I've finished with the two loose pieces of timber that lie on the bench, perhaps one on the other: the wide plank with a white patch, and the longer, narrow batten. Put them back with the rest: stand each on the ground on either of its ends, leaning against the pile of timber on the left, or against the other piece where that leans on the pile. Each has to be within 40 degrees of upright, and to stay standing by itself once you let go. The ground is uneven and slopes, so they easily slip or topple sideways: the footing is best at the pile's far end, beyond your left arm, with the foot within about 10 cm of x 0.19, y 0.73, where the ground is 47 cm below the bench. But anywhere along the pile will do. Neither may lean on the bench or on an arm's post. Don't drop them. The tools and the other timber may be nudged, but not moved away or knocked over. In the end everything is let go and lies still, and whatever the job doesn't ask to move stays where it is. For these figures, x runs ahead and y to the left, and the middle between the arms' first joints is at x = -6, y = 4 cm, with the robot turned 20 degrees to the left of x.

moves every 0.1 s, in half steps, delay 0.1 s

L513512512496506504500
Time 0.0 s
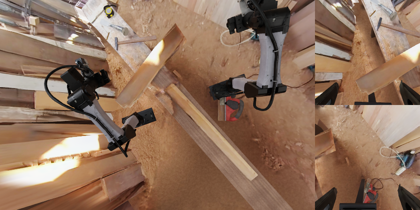C582 R562696347487589544595498532092 L394695289482585549594499535092

L530522524493512507500
L542534538489518512500
L546538542488518516500
L545542543485516519500
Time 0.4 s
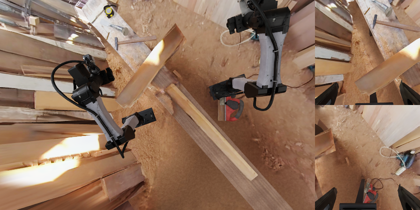C582 R562696347487589544595498532092 L400699293484587547597504526092

L543544542484512523494
L542544543486510525494
L540544542487508526500
L542542540489508527500
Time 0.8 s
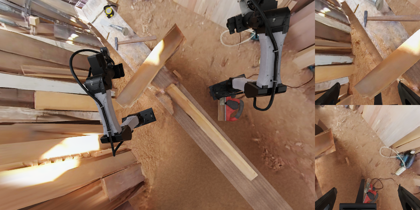C582 R562696347487589544595498532092 L411708302480589541598517511087

L543542539489508530500
L544540540490508532500
L524524527495502523500
L525522526498502523494
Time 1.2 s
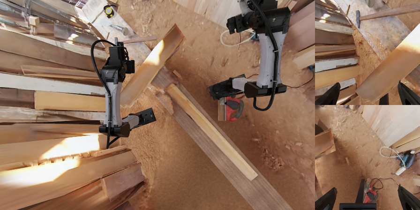C582 R562696347487589544595498532092 L419714308473589537596529501087

L537524528501504525494
L555534534499508528500
L535528524498504523500
L534524522501504523500
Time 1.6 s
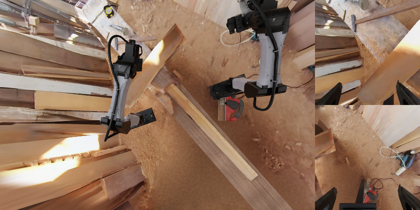C582 R562696347487589544595498532092 L429721312464586537591541493081

L544522523504506525500
L562532527503510530500
L542526519503506524500
L538524518505506524495
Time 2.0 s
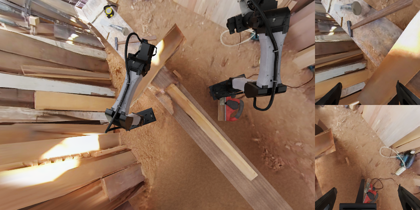C582 R562696347487589544595498532092 L437725315458582539586550486081

L545522519508506524495
L563532520508512526500
L546526515505508521500
L542524514508508521500
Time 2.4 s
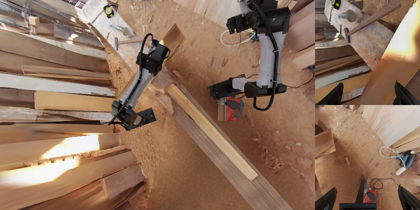C582 R562696347487589544595498532092 L447731318452577543577560480077

L549526515511508524500
L563536514511512526500
L546528509508508521500
L542526511511508521500
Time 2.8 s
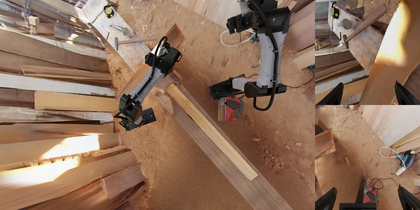C582 R562696347487589544595498532092 L456736319448571548570567476077

L549528512514510523500
L563540511514514526500
L546530509511510521500
L542528511514510521500
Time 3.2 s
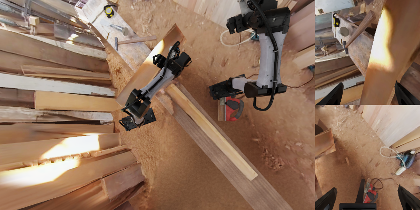C582 R562696347487589544595498532092 L464744320445564553560575472077

L546530512517510520500
L559546510515514525500
L544532508514510521500
L539528514515510519500
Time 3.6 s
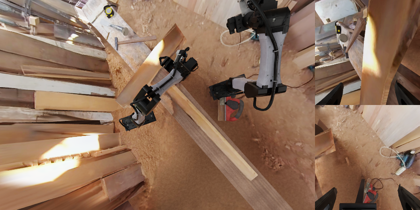C582 R562696347487589544595498532092 L471752320442556559549582469077

L538522518518508516500
L542528516518510516500
L540526515516510515500
L535516515516508512500
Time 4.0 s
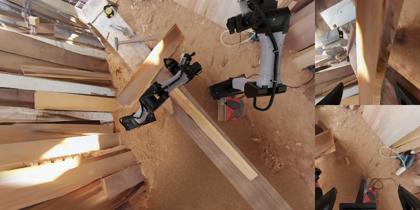C582 R562696347487589544595498532092 L476761320440548564537588469077

L529508516515506511500
L526504516515506508500
L526502516514504505500
L523500513512504505500
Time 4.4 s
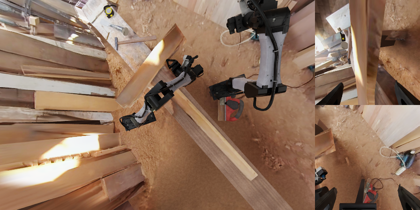C582 R562696347487589544595498532092 L478764320439544567532590470077

L525502512512504505500
L523502510512504505500
L523504510510504504500
L520498510510504501500
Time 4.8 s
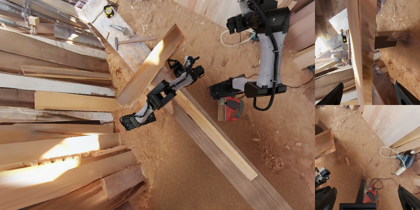C582 R562696347487589544595498532092 L479767321439541568528591471077

L519492512511502499500
L516488512511502499500
L516490509508502500500
L515490508508502500500
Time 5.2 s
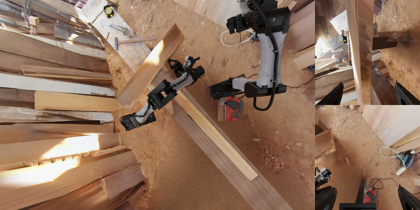C582 R562696347487589544595498532092 L480767321439540569528592472077

L515492508508502500500
L515492508508502500500
L515492508508502500500
L515492508507502498500
L515492508507502498500
L515492508507502498500
L512492508507502498500
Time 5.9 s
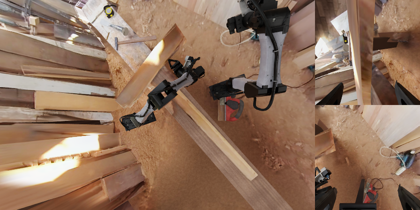C582 R562696347487589544595498532092 L480767321439539569527592472077

L512492508506502500500
L510492507
L509494505
L509494505
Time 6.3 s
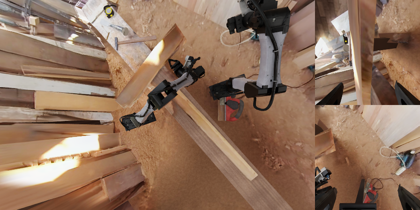C582 R562696347487589544595498532092 L481767322440538570528592473077

L509494505
L509494505
L509494505
L509494505
L507496504
L504498501
hold
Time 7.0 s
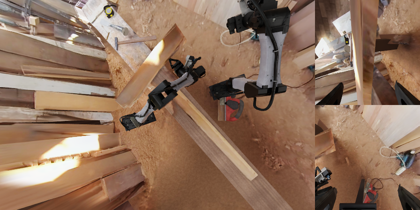C582 R562696347487589544595498532092 L482766322440537571528593475077

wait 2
L495504509
L488508516
L473514527499498501491
L458522532496498504491
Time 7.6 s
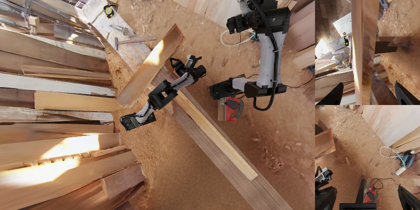C582 R562696347487589544595498532092 L484766325443537573531592477072

L442526534492498509494
L436526531489498512500
L445520525488500513500
L450518525489502512500
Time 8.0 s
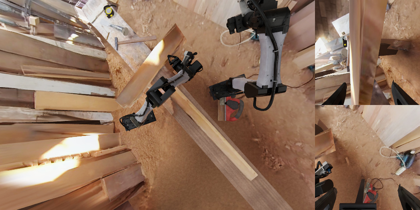C582 R562696347487589544595498532092 L478770331442537572532592478067

L457516518491502510500
L460514512489500509500
L468510503490500508471
L477508498493500505471
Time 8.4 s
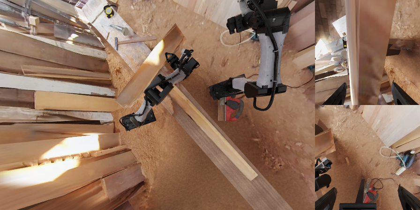C582 R562696347487589544595498532092 L474772335441536572529593477051

L480508495493500505487
L483514492490500499500
L483514492490500499500
L483514492491500498500
